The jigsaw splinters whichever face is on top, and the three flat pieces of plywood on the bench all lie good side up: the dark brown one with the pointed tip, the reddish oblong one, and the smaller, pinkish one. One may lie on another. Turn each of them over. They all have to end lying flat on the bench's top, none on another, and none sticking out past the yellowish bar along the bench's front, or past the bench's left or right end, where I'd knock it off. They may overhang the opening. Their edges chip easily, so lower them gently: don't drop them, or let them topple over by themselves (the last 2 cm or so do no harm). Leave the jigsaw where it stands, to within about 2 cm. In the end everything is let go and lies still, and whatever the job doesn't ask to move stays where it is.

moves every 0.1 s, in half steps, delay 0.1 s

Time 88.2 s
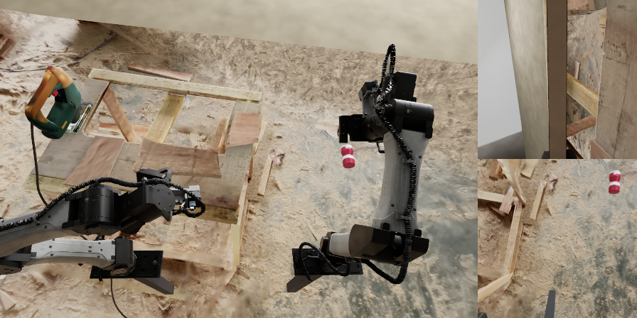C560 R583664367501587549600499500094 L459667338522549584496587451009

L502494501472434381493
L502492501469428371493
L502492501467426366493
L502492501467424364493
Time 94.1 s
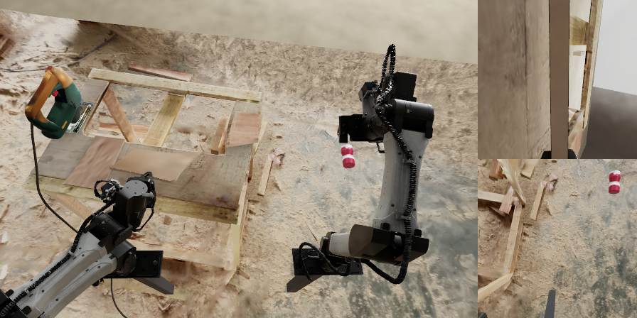C560 R583664367501587549600499500094 L432708356500543590501410543009

L501508503509500499493
L502508501506502500493
L501500503504500500515
L499498504501500503515
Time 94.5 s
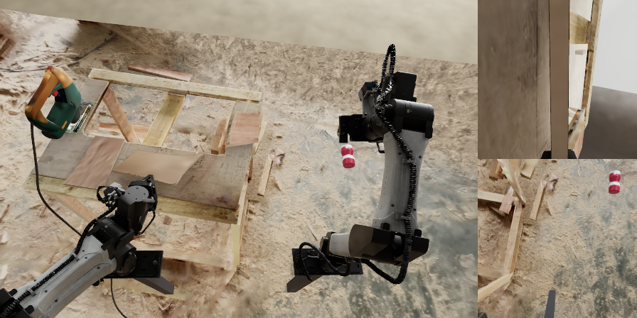C560 R583664367501587549600499500094 L432711356501541591501409541010

L500510500497502501514
L501528496493502502500
L502532494492504504500
L503540493486504503500
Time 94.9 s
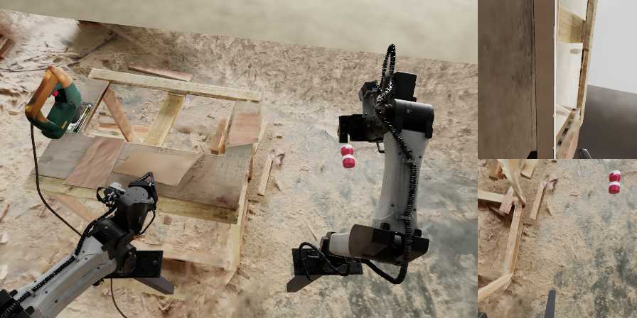C560 R583664367501587549600499500094 L433711356502539592500408539024

L501540492483504505500
L503540491482504504500
L504540489480504501500
L504542489480504501500
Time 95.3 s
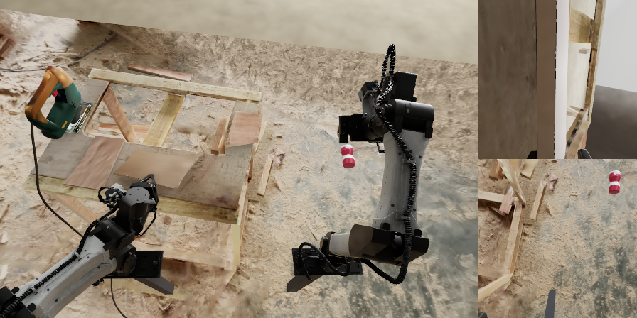C560 R583664367501587549600499500094 L433714356502542591502409542024

L502540490480504501500
L496538492478500502507
L491538495476498502507
L493530495480496503500
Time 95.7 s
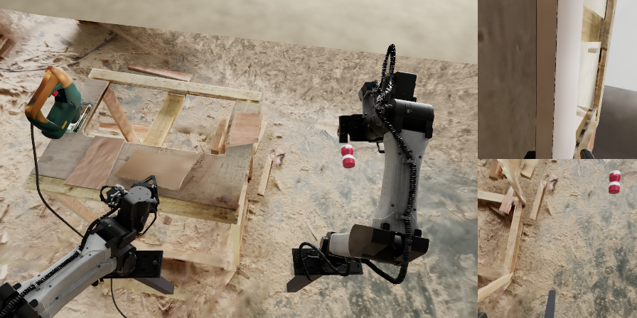C560 R583664367501587549600499500094 L433717356502546589502411546029

L495518496485498501500
L500508496490500498500
L501502498493500497500
L501502496492500499500
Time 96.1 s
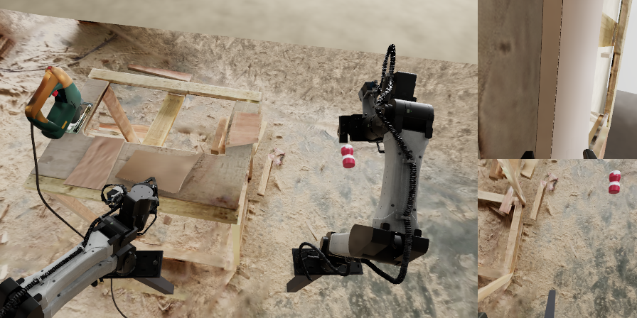C560 R583664367501587549600499500094 L432720356500550586503414550031

L501502496493500497500
L501502498494500500500
L500506496494500500500
L500506496
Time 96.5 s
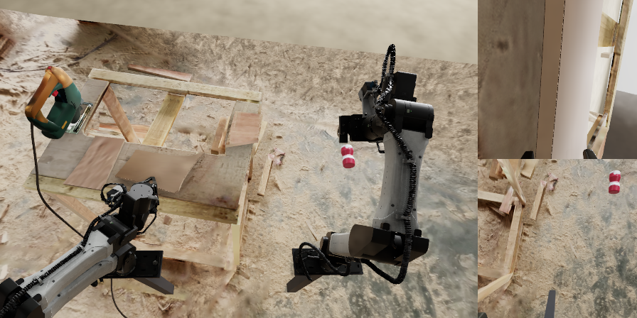C560 R583664367501587549600499500094 L432719356500551586502414551031

L499504497
hold
hold
hold
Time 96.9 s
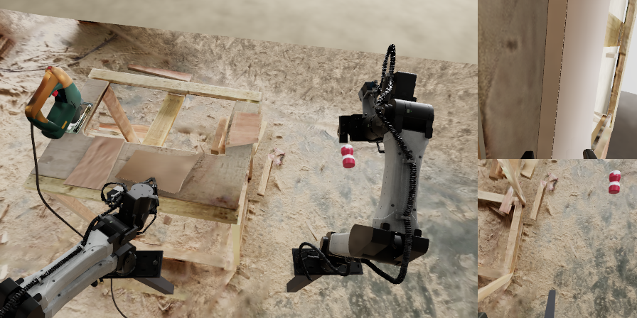C560 R583664367501587549600499500094 L432720355501553585502415553031

hold
R493506530504490500460 L493506489496498505500
R489512558511480500460 L488512476491496507500
R485518580515472501460 L482514468488496510500
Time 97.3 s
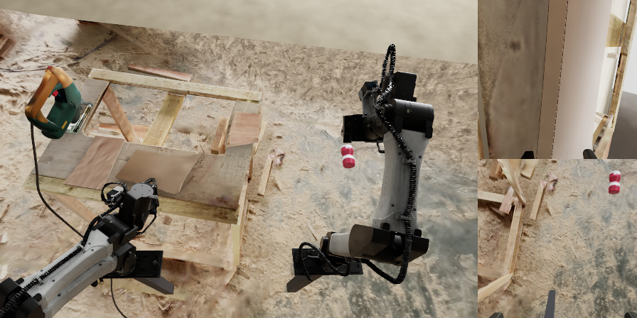C560 R583664368500587549600499501064 L432721354500555584503416555031

R479524597516466502479 L481510465490494511500
R472524603521460501490 L481508465490494509500
R471518596523462500500 L481508470492494510500
R467518594526460499500 L482512468491494507500
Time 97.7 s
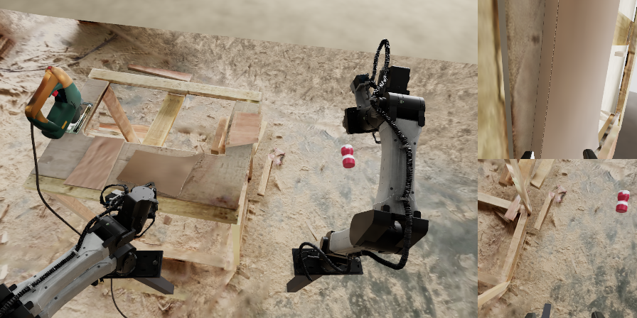C560 R582668380493584553599499513034 L432720351501557582503418557031

R466516598528458500500 L485514465489496507500
R467516588526462499500 L486510469492498505500
R465520589526460499500 L489500477490498505500
R460522590529456498500 L491492484488500504500
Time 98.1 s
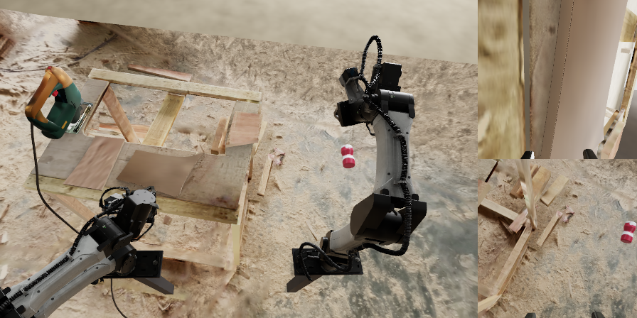C560 R578672391485579559596497529034 L432720347502560580503420560031

R464516579526462499500 L496492488488500504500
R462522580529460498500 L498482489481502506500
R457522582533456497500 L496476488474502507500
R462518567529462498500 L494480487478502507500
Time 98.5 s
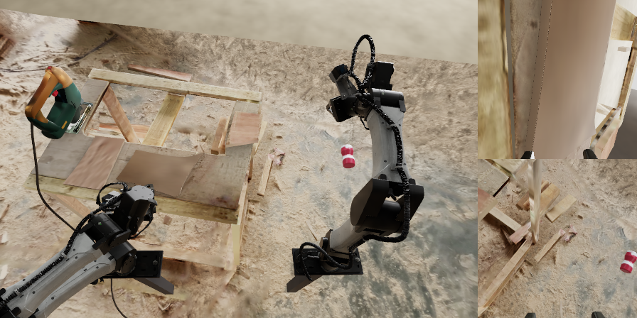C560 R575676402475573563590493544034 L433714347502563578502422563031

R459522570529460498500 L486474493475508516500
R456522573533458497500 L474474495467514526500
R459518557529464498500 L475482497471514526500
R456524554529464498500 L479478499469522527500
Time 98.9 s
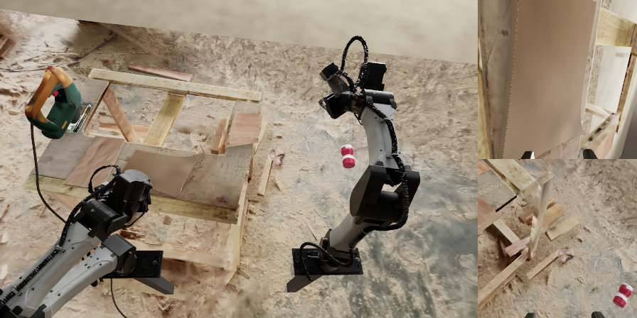C560 R570680411466567566581486556034 L430704350499569573503427569031

R454522555534460495500 L476478495464526529500
R460518549529466496500 L480480497467522526500
R459524547529466498500 L480476503469524525500
R459524542529466496500 L474478501468526524500
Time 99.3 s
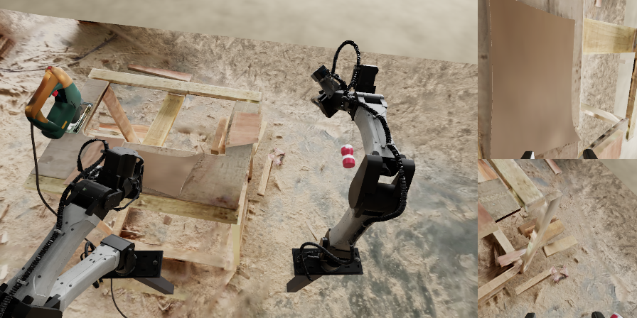C560 R566684417458560568573477565034 L427695353495576565513436576031

R458522540529464496500 L467470507471522521500
R454528536531462497500 L466466511470526519500
R453530536533462497500 L465472508464532517500
R457528529531464497500 L467476503465530515500
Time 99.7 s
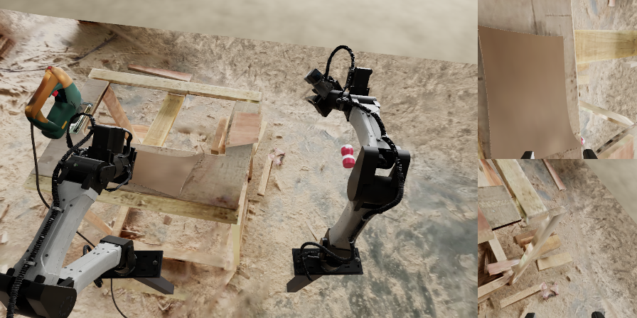C560 R562688423450554568563468571034 L421687359492582557522446581031

R456526526531466497500 L466476505470530512500
R457522523531468497500 L462482505471530510500
R456524520531468497500 L453480510473528509500
R463522514524472498500 L468490505478524509500
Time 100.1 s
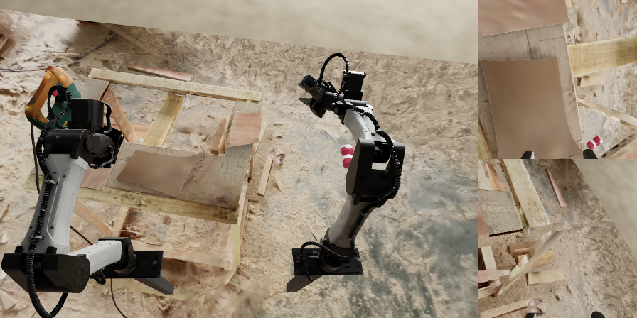C560 R558692426442546567552458574034 L412679365491586550531455584031

R459530513529468496500 L493506491481522506500
R453536512534464495500 L510518480482518502500
R445548510541458494500 L510520478485514499500
R442552506543456494500 L508518484487510500500
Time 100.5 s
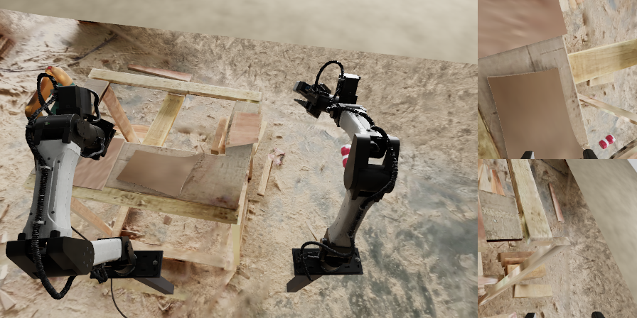C560 R553696429435540565542447574034 L409676367491588547537460583031

R443548498547454494500 L507518486489508500500
R445540494549456495500 L507516488490506498500
R445538488551456494500 L506516489492506499500
R445540482551456494500 L505512491494504500500
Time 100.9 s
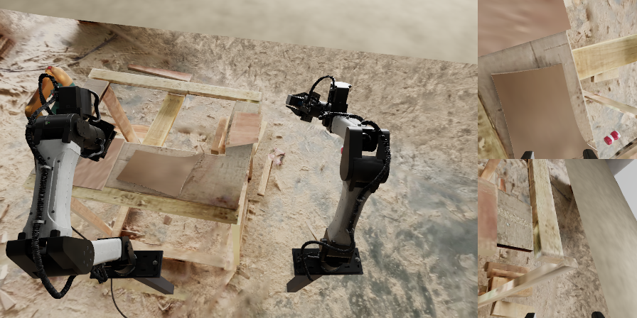C560 R547704429425531559527433569034 L409677366492589545539462584031

R448542474551456494500 L502510494
R450546469551456495500 L501508496
R452546463553458496500 L501508498
R452548457553458496500 L501508498
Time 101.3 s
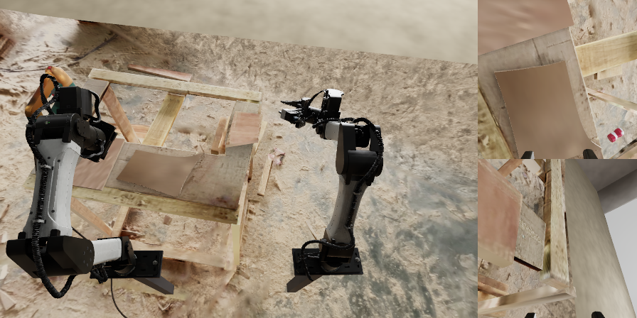C560 R541710427416521550513418556034 L410677365493590543541463584031

R453548448553460496500 L501508498
R456546445553460496500 L501506498
R460544442550462497500
R464540446546464498500
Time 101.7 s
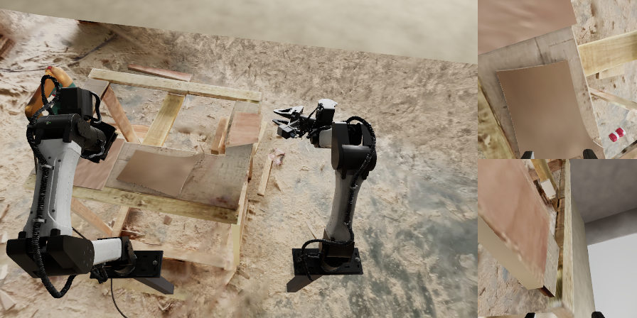C560 R535717422409513540503407537034 L410678365493590542541464584031

R470536448539470499500
R478526462526478499500
R482526463522480499500
R485528467517482500500
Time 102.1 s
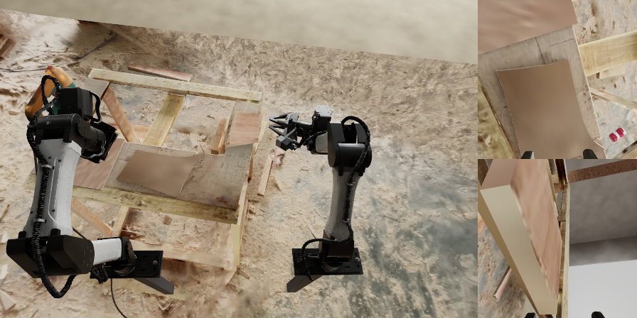C560 R532720417405508531498402520034 L410679365493590542541464584031

R485534465515484501500
R483538464510484502500
R483536464508484501500
R485532467509486499500
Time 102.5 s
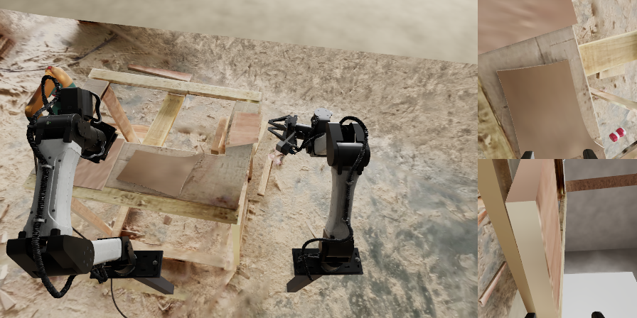C560 R531721414404506527497401511034 L410679365493590542541464584031

R487532467509486499500
R488532470504488500500
R490530475502490501500
R491528478497492501500
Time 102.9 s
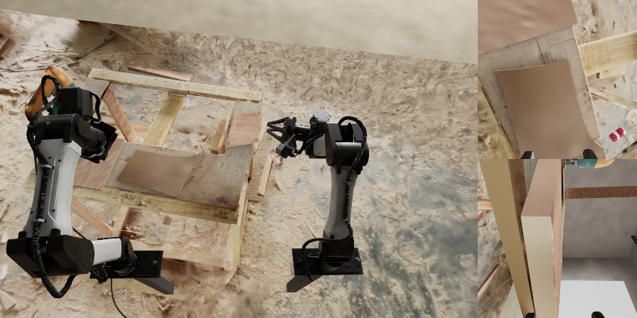C560 R530722413403505524496400505034 L410679365493590542541464584031

R492526480496494500500
R492528480496494500500
R492528480494494500500
R493524485496494500500
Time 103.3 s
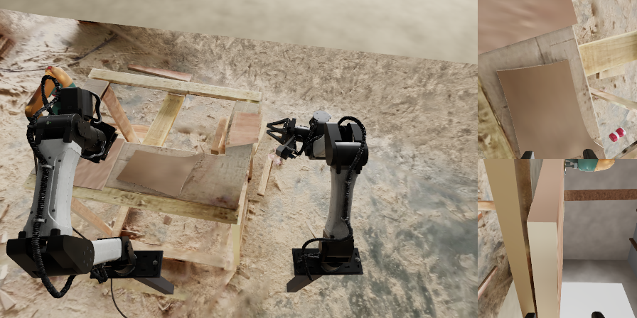C560 R529723411403504523496400504034 L410679365493590542540464584031

R495514490
R498506495
hold
hold
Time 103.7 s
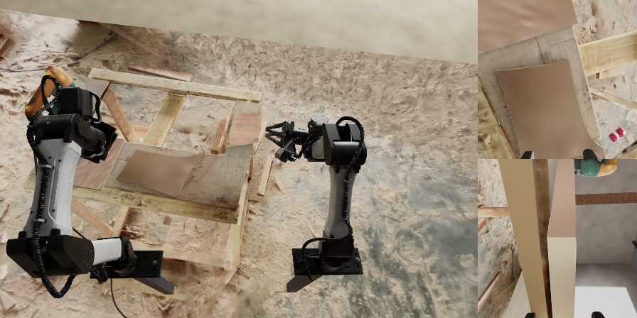C560 R529726410402505520497400506034 L410679365493590542540464584031

hold
R485498505
R469498510500504500500
R459498513
R460498517498506499500
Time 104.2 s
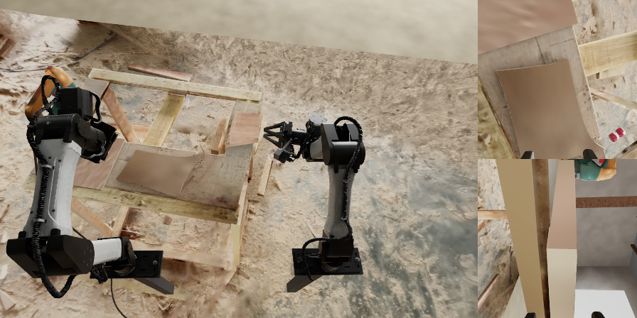C560 R526726409402504518496400504034 L410679365493590542540464584031

R473496522496508499500
R484492526496510500500
R491492529497510501500
R494492528497508501500
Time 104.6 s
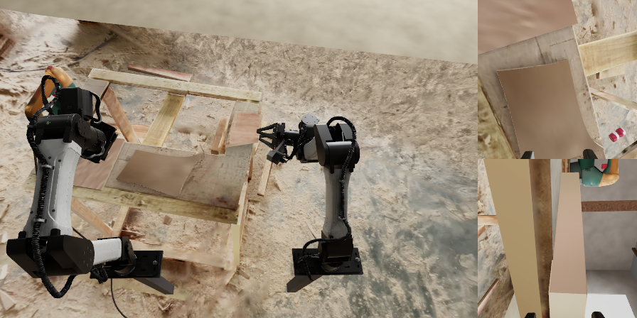C560 R520726408402505517496400505034 L410679365493590542540464584031

R497490526497508501495
R500486523498508499495
R502482524500508500468
R502480524500508500470
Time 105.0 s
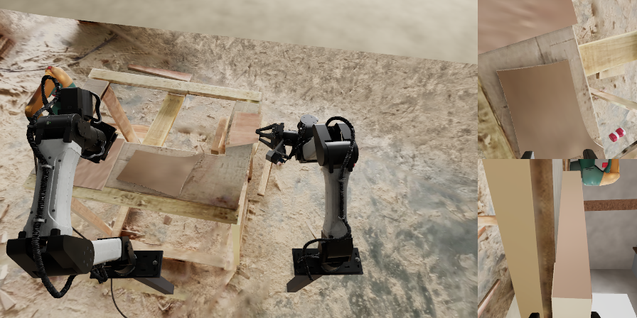C560 R519726409402504517496400504024 L410679365493590542540464584031

R501490520494508500483
R501490520494508500483
R502484518488508498483
R502478518482510497490
R499446515482510497490
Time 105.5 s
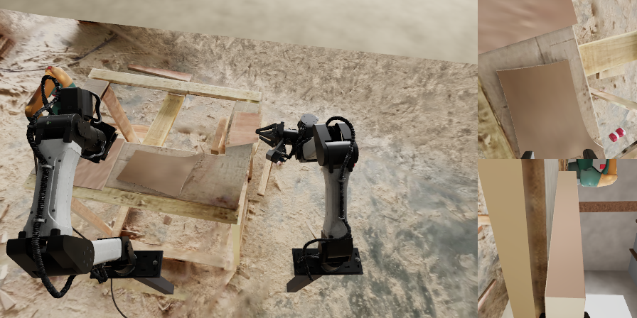C560 R519726409402504517496400503018 L410679365493590542540464584031

R497418509482510497490
R494392504486510497490
R493374502492508499490
R492354499504506501490
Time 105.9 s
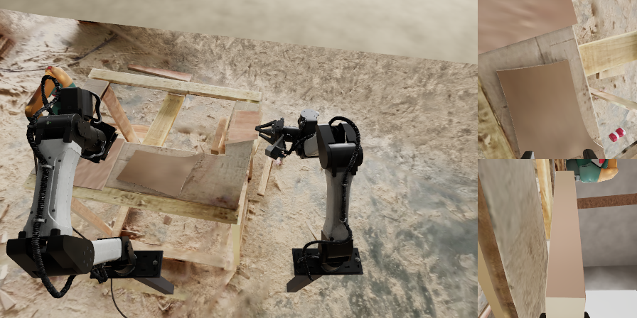C560 R519719408402507518495401511018 L410679365493590542540464584031

R491346495512504502490
R495384496464506512490
R500422500411510520490
R502456505369512526490
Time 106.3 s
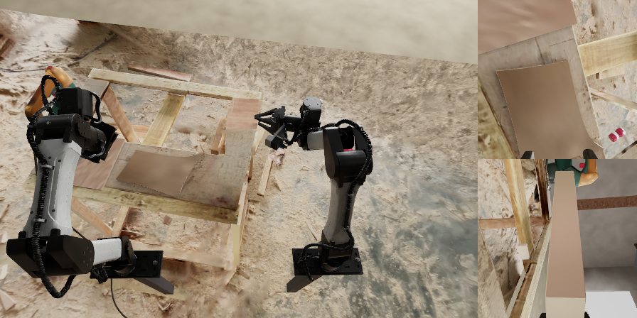C560 R517702407402505518498401515018 L410679365493590542540464584031

R504464508348514529490
R504464508340514530490
R504462508337514531490
R504460508336514533490
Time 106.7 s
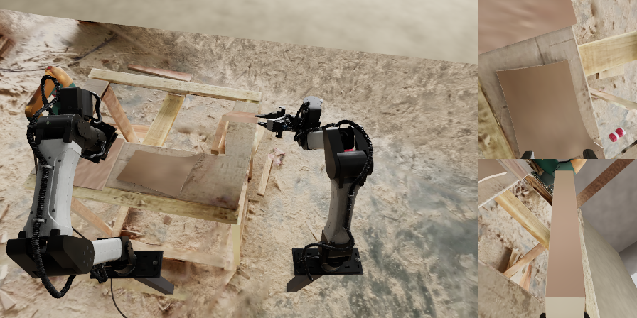C560 R517702407402506518510436576018 L410678365493590542540464584031

R504456508336514533490
R504456508336514533490
R504456508336514533490
R504456508336514533490
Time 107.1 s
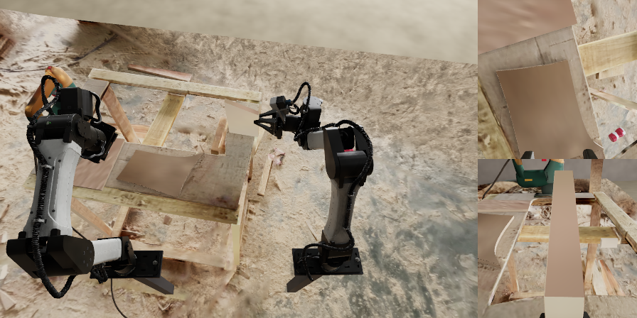C560 R517702407402506519519513597018 L410678365493590542540464584031

R504456508336514533490
R492462482373518525490
R478468456409520515490
R467468434440520507490
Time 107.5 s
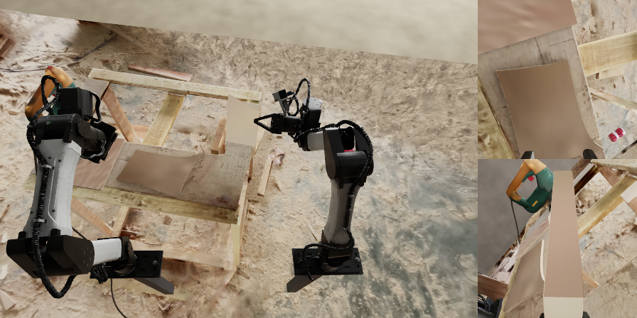C560 R516704405402508520518578559018 L410678365493590542540464584031

R463454433463518503490
R469452439474520501490
R476460444477522500490
R487464467485520501490
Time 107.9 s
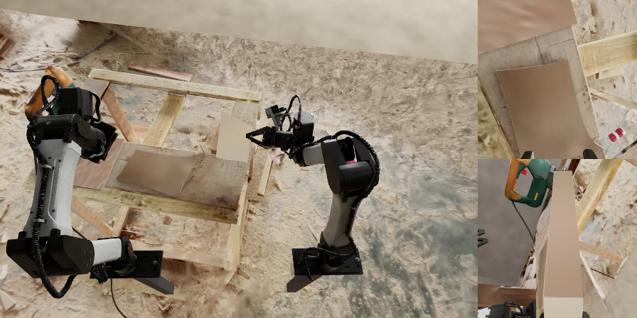C560 R510706391403514521521591535018 L410678365493590542540464584031

R485468467485520501490
R482470461482522502490
R476472444478522501490
R481462465489518502490
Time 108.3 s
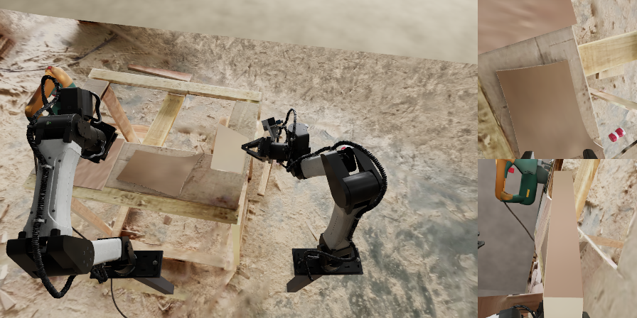C560 R506709380405520523525595519018 L410678365493590542540464584031

R481462470489522502490
R483468466484524503490
R479474452480524503490
R483468466486520503490
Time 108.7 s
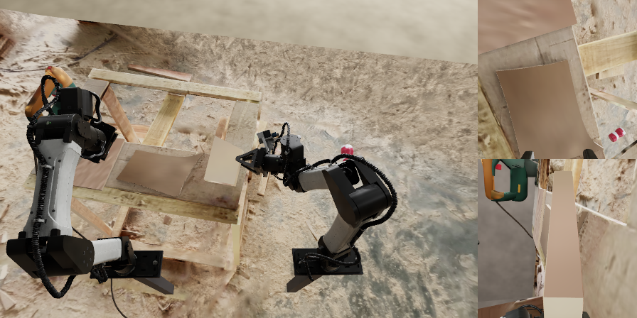C560 R501711369407526525528596506018 L410678365493590542540464584031

R488464481490520505490
R492462488493520506490
R490462486495518507490
R492460493499514508490
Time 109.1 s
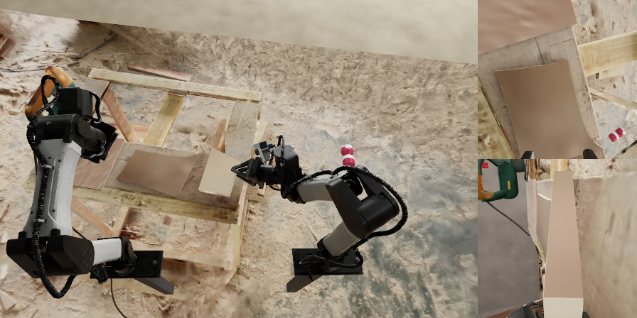C560 R498712361408531525531595494018 L410678365493590542540464584031

R496456500501514509490
R496454505503514510490
R494454500503512510490
R492454499505510510490
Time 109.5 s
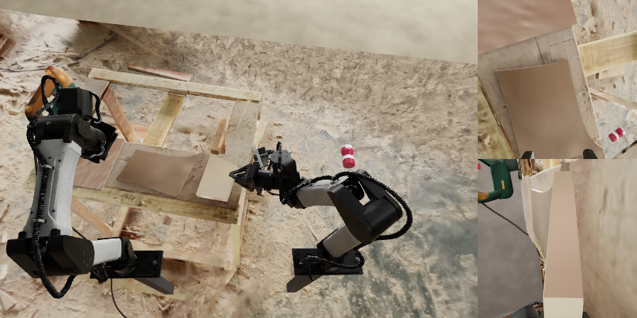C560 R497713358409533526531594488018 L410678365493590542540464584031

R496454500505510510490
R495454502505510510490
R495452502505510510490
R496452505507510511490
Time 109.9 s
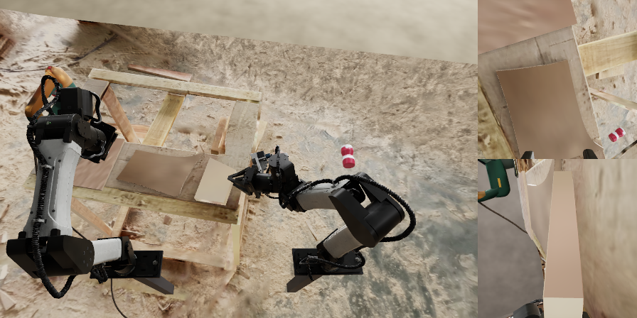C560 R496714355410535525532594485018 L410678365493590542540464584031

R498452510508510512490
R499452515511510510490
R497450518511510510490
R497448518513508511490
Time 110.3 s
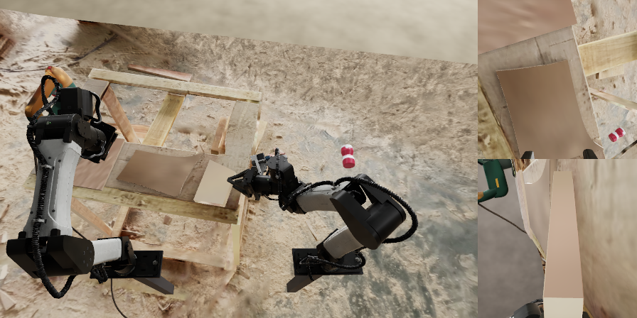C560 R496714354410535525532593482018 L410678365493590542540464584031

R498448516513508511490
R496452516511506510490
R497466514508504507490
R497478509506502507490
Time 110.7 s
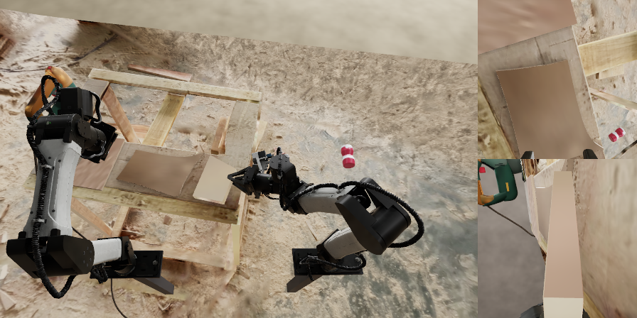C560 R496710355410532529529594484018 L410678365493590542540464584031

R495484509505502504490
R495484507505500504490
R495484507505500504490
R496484505505500504490
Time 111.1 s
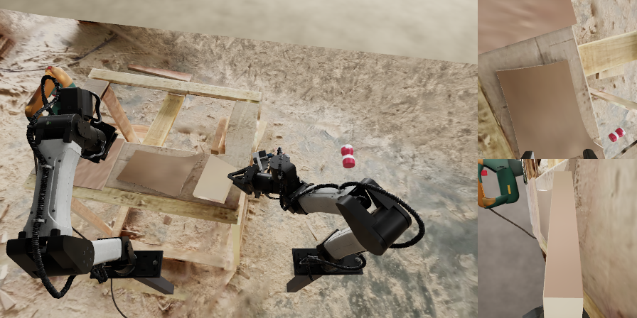C560 R496710355410532530528595484018 L410678365493590542540464584031

R496486505505500504490
R497490503
R497494501
hold
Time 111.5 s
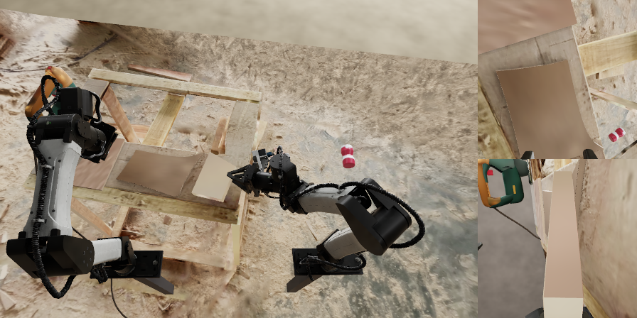C560 R495708356409530530527595486018 L410678365493590542540464584031

hold
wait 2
R498492506510498512490
R495484513523498524490
R500510513520500522490
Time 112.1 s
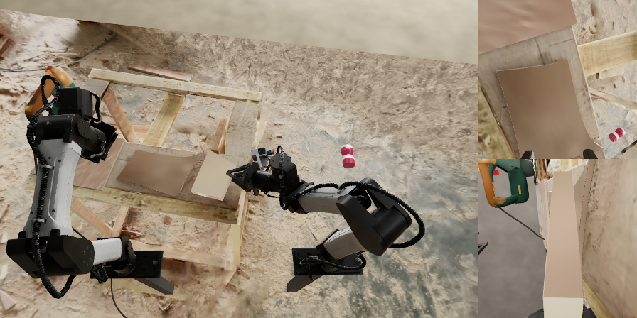C560 R495705357408525532523597490018 L410678365493590542540464584031

R507546503508500514490
R514560497499500508490
R516558497496500505490
R515550495
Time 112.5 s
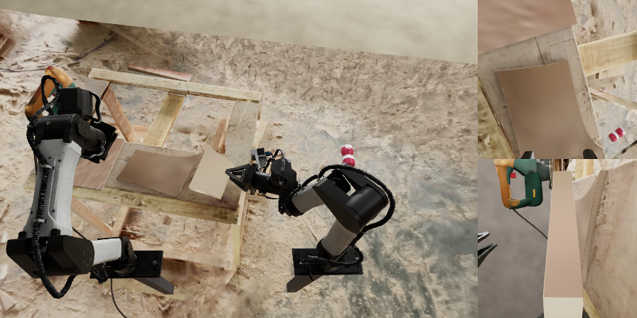C560 R494710359407516534516599495018 L410678365493590542540464584031

R516546491494500500490
R516554487489500494490
R519566484483500489490
R521576484475500482514
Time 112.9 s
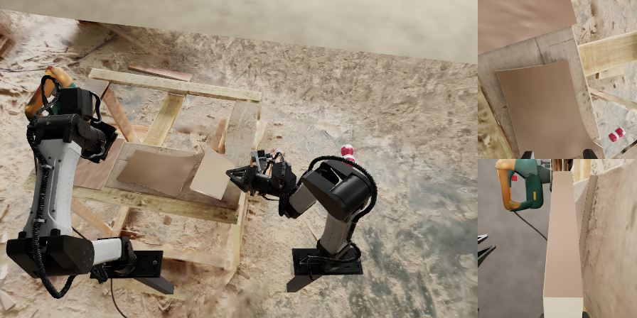C560 R494713360407514535514599496018 L410678365493590542540464584031

R523580483470502476513
R526582482468504467513
R527586480465504457500
R521562484473502458500
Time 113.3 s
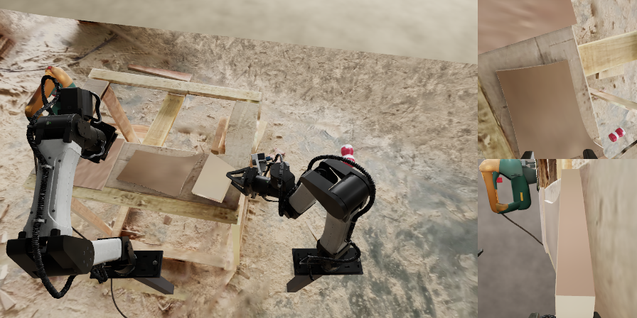C560 R495718359409522534519597488030 L410678365493590542540464584031

R515546493481500459500
R514550490483500455505
R516562485480500450505
R511558483481496453505
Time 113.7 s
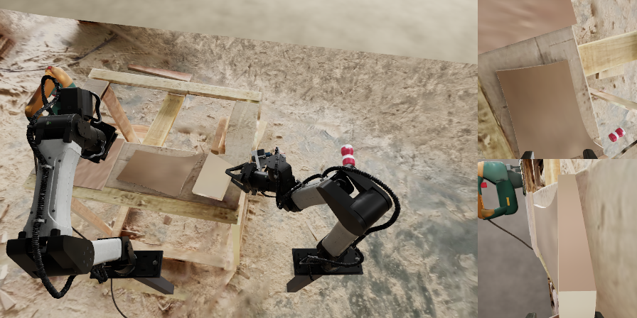C560 R494715361412532534529595485034 L410678365493590542540464584031

R504548482484492458500
R509548482485494467500
R517550478487496472500
R522554476488496476500
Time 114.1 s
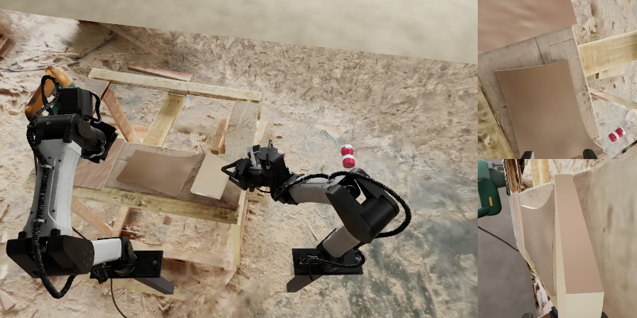C560 R492714361415542532539591484038 L410678365493590542540464584031

R521552478488496481500
R518544481489496483500
R515540482491496484500
R514538484490498486500
